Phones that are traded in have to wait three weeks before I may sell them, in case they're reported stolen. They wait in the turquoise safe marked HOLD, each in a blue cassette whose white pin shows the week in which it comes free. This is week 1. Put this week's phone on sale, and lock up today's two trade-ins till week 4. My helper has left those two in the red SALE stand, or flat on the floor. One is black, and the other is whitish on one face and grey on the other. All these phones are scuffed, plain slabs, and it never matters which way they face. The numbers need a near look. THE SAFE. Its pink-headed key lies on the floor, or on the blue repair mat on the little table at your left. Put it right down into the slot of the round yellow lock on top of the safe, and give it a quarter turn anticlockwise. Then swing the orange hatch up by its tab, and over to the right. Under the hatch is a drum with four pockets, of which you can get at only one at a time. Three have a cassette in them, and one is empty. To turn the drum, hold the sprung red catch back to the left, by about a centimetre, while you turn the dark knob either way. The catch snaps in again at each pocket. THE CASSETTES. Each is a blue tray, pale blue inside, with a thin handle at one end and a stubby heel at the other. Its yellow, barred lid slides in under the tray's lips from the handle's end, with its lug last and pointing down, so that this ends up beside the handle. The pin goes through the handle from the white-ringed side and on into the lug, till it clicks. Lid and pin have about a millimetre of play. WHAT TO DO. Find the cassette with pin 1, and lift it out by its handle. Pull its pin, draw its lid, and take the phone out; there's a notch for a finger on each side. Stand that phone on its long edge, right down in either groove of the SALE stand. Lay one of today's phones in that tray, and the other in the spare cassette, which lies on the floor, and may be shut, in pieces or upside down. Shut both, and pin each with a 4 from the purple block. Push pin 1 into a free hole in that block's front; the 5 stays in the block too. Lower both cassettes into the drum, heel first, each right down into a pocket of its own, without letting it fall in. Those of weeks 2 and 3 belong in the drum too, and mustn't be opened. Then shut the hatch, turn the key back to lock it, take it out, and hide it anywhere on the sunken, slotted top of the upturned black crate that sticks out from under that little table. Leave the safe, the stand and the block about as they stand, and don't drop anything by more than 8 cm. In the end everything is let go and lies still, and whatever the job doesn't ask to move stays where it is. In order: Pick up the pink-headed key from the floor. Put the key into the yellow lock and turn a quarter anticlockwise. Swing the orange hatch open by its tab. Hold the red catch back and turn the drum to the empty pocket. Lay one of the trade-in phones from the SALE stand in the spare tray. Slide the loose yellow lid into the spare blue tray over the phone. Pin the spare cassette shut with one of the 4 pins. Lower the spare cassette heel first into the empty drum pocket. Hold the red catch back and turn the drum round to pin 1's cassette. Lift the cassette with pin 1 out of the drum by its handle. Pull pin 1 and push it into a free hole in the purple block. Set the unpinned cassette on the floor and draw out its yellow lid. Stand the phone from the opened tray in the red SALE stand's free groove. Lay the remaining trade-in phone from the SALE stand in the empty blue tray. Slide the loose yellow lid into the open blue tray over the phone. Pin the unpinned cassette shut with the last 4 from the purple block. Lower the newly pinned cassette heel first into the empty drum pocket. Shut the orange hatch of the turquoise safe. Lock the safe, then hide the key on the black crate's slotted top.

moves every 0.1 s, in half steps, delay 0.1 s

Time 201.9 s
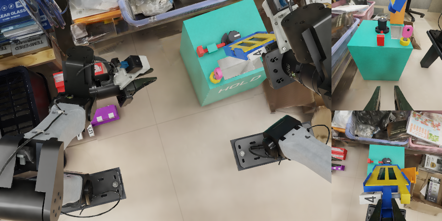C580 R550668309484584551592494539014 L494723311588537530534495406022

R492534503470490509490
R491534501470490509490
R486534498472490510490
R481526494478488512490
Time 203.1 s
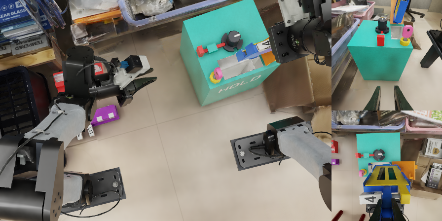C580 R556676316489594533595500532014 L494723311588537530534495406022

R475518483485490515490
R475518483486490514490
R475518483486490514490
R476516484488492514490
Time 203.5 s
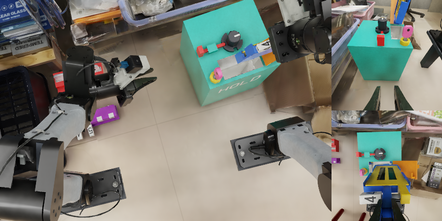C580 R556676316488594531594501533014 L494723311588537530534495406022

R479514487489494511490
R484510491492496510490
R489506495495496507490
R493504497
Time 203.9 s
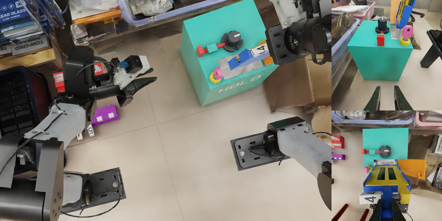C580 R554678314483595527593507535014 L494723311588537530534495406022

hold
hold
hold
hold
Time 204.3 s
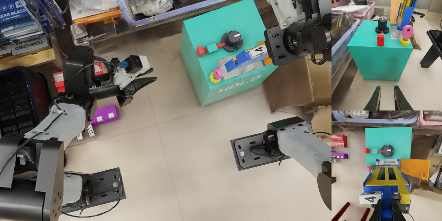C580 R553679314481595525593509536014 L494723311588537530534495406022

R500508506497502497490
R496516514493500495490
R496522520490500494490
R495524522490502494490
R494522524492502494490
R494522524492502492490
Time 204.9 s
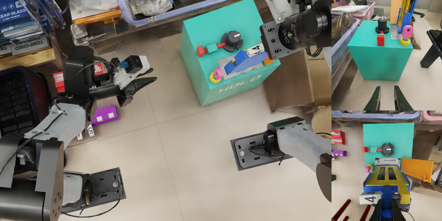C580 R552682316483597519593510536014 L494723311588537530534495406022

R495528522494502493490
R497532518496502494490
R498532510
R500530506
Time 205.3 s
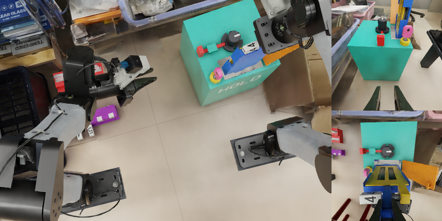C580 R551687319484598515593510536014 L494723311588537530534495406022

R500526504
R501514503
R502510501504502495490
R501510503506502496490
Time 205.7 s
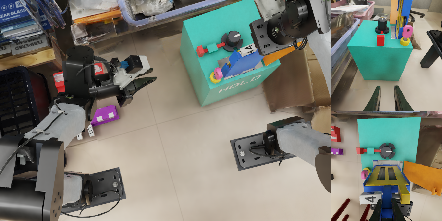C580 R550692319484598512593510536014 L494723311588537530534495406022

R501512503506502496490
R502510501506504496490
R502508501505504498490
R504502502505502498490
